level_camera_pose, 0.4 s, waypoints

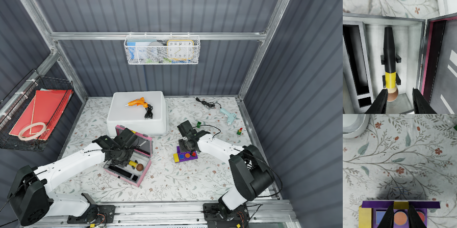R 78 801 441, -9 91 42, 98 0 21, 18. L -227 767 360, -1 95 31, 39 -29 88, 34. Camera 867, -1 77 64, 100 1 0
R519700360491591542598500521018 L443692340499595531539471588034

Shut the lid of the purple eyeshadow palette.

R520699359487577562598500519016 L443692340500595531539471588033
